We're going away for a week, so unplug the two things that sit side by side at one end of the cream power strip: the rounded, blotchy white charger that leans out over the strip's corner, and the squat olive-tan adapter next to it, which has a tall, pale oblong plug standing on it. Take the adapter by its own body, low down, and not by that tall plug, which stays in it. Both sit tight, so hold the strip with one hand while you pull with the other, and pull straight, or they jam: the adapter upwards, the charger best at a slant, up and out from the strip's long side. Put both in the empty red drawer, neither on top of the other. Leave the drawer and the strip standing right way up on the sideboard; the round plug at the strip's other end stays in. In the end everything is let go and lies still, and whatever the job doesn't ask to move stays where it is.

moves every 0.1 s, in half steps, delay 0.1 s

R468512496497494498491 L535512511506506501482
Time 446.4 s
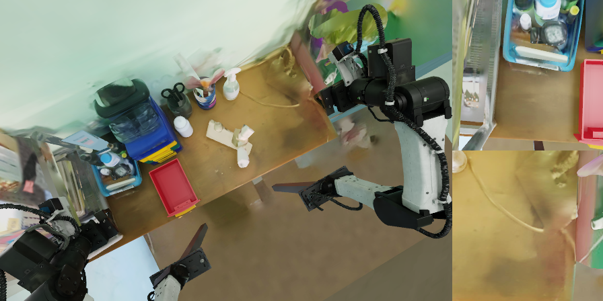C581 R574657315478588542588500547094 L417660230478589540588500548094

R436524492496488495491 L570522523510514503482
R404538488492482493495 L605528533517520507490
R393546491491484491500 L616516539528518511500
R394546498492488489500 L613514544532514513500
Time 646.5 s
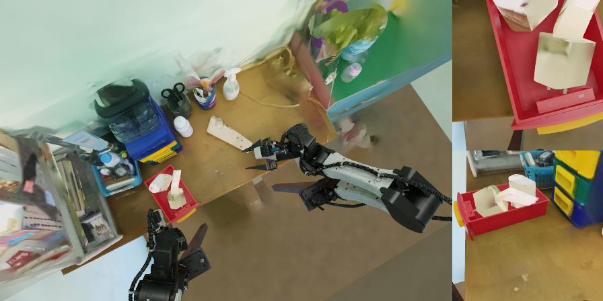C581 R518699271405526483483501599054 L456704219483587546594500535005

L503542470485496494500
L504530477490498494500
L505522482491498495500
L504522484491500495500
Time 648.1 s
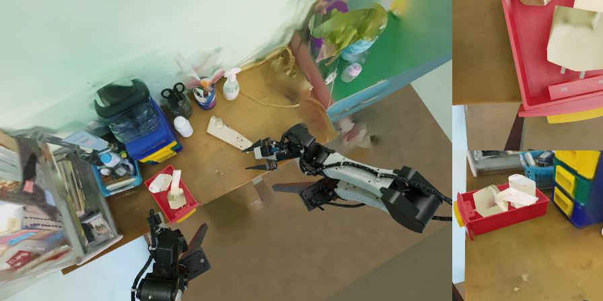C581 R518699271405526483483501599054 L456711215482590540592502538000

L507556504
L509544517507500495500
L509538521510502494500
L510528524512502495500
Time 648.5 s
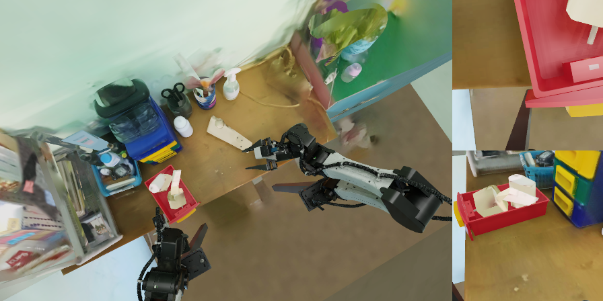C581 R518699271405526483483501599054 L456721211482593533592504538000

L507524524512502495500
L508512523512502495500
L506504522509502496500
L507498520509502496500
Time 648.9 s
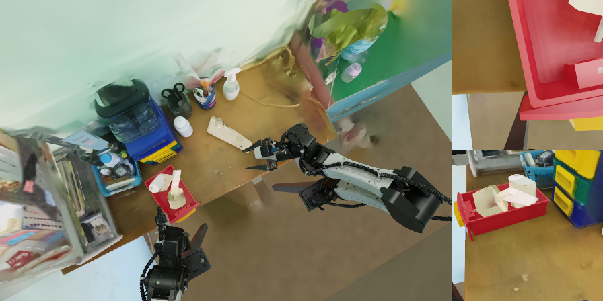C581 R518699271405526483483501599054 L456725212483592534592503538000

L506498517509502496500
L507500516506502497500
L506500515506502497500
L506500515506502497500
L506500515506502497500
L506500515506502497500
L506500515506502497500
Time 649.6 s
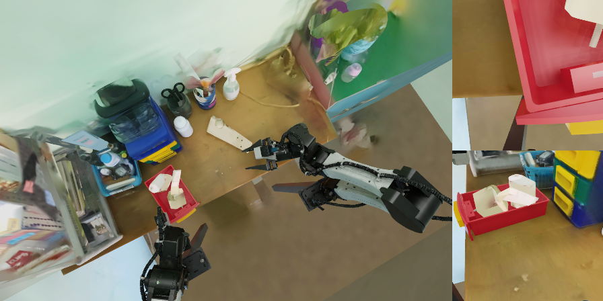C581 R518699271405526483483501599054 L456725212483592535592502538000

L505500512
L503500506
hold
hold
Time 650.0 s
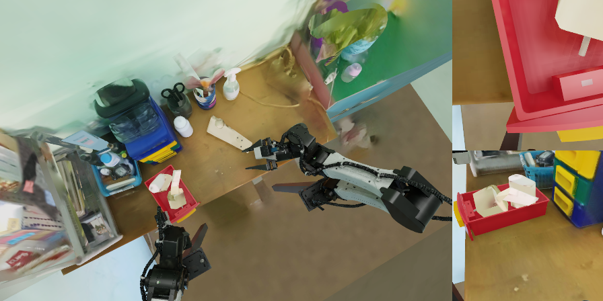C581 R518699271405526483483501599054 L457725214484591538593500538000

hold
L498500508
L496500516
L493498521
L494494524
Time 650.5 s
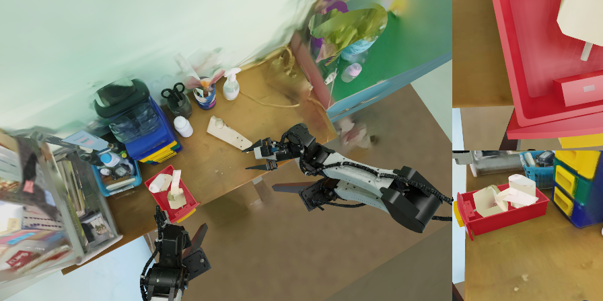C581 R518699271405526483483501599054 L456726215484592537592500539000

L496490528
L498484529504504500500
L499482531506504501500
L498478533506504501500
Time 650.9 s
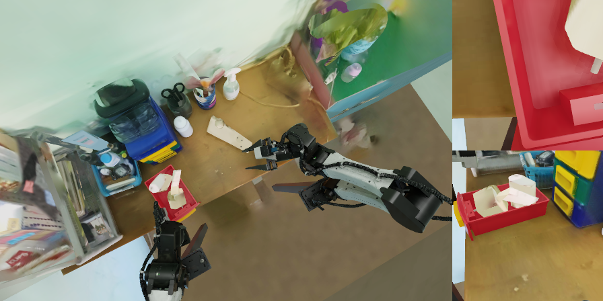C581 R518699271405526483483501599054 L455727216484593534592501540000

L497474537509504500500
L497472542511504501500
L497472542512504502500
L499472543512504502500
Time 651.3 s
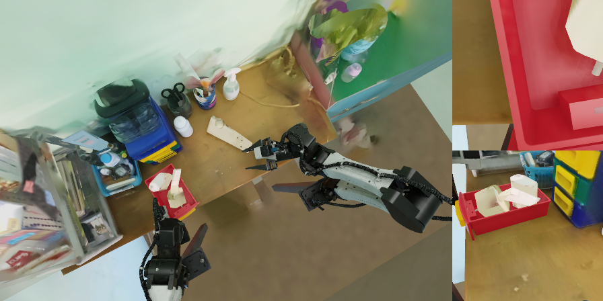C581 R518699271405526483483501599054 L455728217484593532592502539000

L499472538513504501500
L498472536513504501500
L499472531512504502500
L498474529511504501500
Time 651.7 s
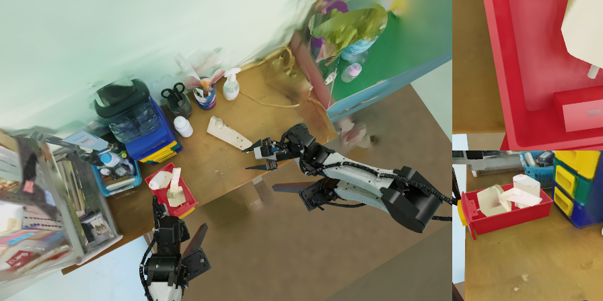C581 R518699271405526483483501599054 L455728218485593532592502539000

L499474527511502501500
L499474527511502501500
L499474527511502501500
L499474527511502501500
L499474527511502501500
L499474527511502501500
L499474527511502501500
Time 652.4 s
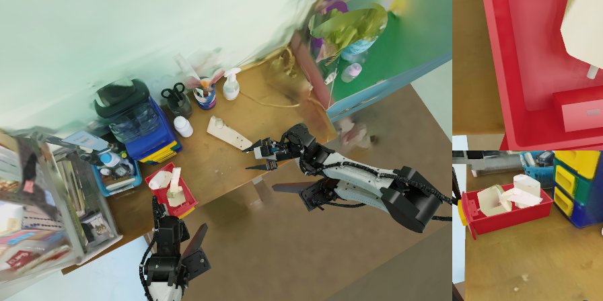C581 R518699271405526483483501599054 L455728219485593533592501539000

L499478522508502502500
L498486515
L499494506
L498498503
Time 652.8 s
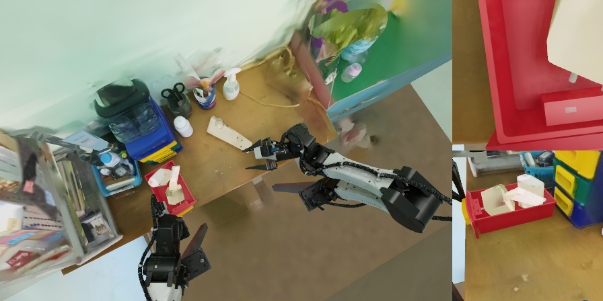C581 R518699271405526483483501599054 L455725222485592536592500538000

hold
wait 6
L505482482504500500500
L513464464509500500500
L514434458511502501500
